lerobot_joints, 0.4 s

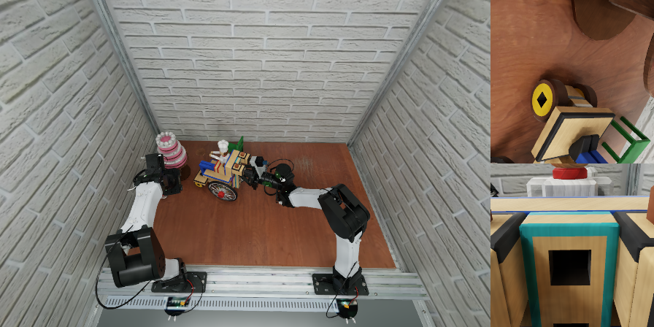R joints 35 114 62 56 -36 1, 388 83 199, 33 94 3, 94 -33 0, 31. L joints 13 80 62 -37 14 -90, 362 348 155, 58 -12 -81, 81 19 55, 41. Camera -115 67 889, 62 0 -79, 1 -100 1
{"right_j1.pos": 34.8, "right_j2.pos": 114.4, "right_j3.pos": 61.9, "right_j4.pos": 55.5, "right_j5.pos": -36.1, "right_j6.pos": 1.0, "right_grip.pos": 33, "left_j1.pos": 13.1, "left_j2.pos": 80.3, "left_j3.pos": 61.7, "left_j4.pos": -37.3, "left_j5.pos": 14.2, "left_j6.pos": -89.8, "left_grip.pos": 44}

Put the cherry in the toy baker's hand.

{"right_j1.pos": 36.7, "right_j2.pos": 118.5, "right_j3.pos": 67.9, "right_j4.pos": 54.3, "right_j5.pos": -34.1, "right_j6.pos": 1.8, "right_grip.pos": 0, "left_j1.pos": 19.1, "left_j2.pos": 99.4, "left_j3.pos": 82.7, "left_j4.pos": -59.4, "left_j5.pos": 7.4, "left_j6.pos": -93.1, "left_grip.pos": 38}
